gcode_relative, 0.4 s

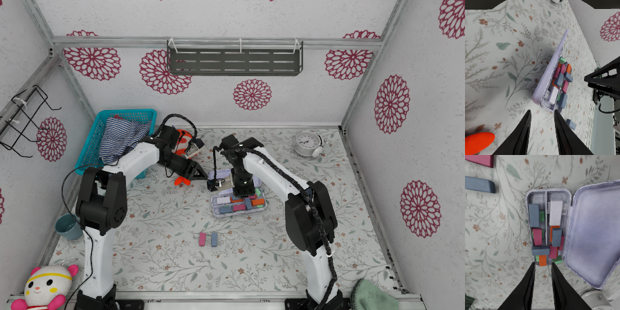R 342 -87 102, 4 2 -100, 99 12 4, 25. L 424 53 91, -2 -75 -66, -63 -50 59, 35. Camera -111 -50 875, 63 -1 -78, -1 -100 0

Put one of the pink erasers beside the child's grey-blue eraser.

T1 G91 G1 X-3.5 Y7.4 Z-17.7 A-0.4 B0.7 C2.0 S24.2
T2 G91 G1 X-1.7 Y-13.3 Z-8.2 A0.2 B-0.6 C-0.8 S34.2
